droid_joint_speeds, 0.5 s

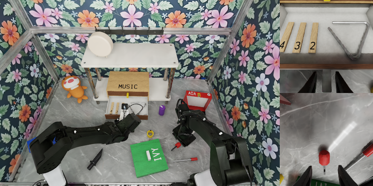R joints 9 83 50 -56 0 63, 228 -270 57, 0 0 -100, -81 -59 0, 45. L joints -53 102 60 -10 -37 -39, 335 25 94, 77 -3 -64, -3 -100 0, 34. Camera -130 -44 883, 64 -1 -76, 0 -100 1

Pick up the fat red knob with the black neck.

[0.01, -0.01, 0.03, -0.03, 0.00, -0.01, 0.51, -0.14, -0.25, 0.10, -0.55, -0.07, -0.16, 0.64]
